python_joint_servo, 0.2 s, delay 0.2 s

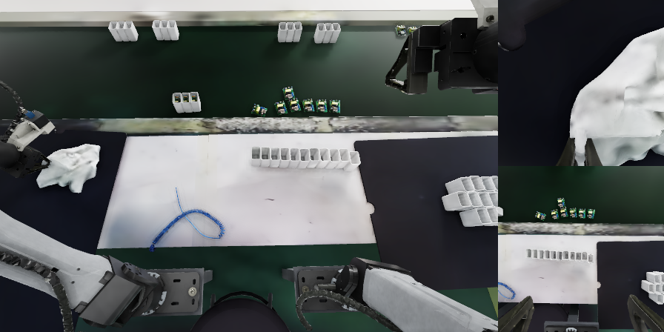R joints -12 77 98 -85 -7 -11, 271 -237 354, 46 3 -89, 2 -100 -2, 93. L joints 52 131 93 -50 14 78, 297 515 28, 21 -13 -97, -45 -89 2, 8. Camera 50 4 602, 37 -1 -93, -2 -100 1
right.servo_j([-0.210, 1.338, 1.705, -1.477, -0.122, -0.197])
right.gripper.move(0.093)
left.servo_j([0.905, 2.290, 1.627, -0.881, 0.249, 1.370])
left.gripper.move(0.008)

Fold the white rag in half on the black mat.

left.servo_j([0.873, 1.923, 1.263, -0.631, 0.194, 1.342])
left.gripper.move(0.000)
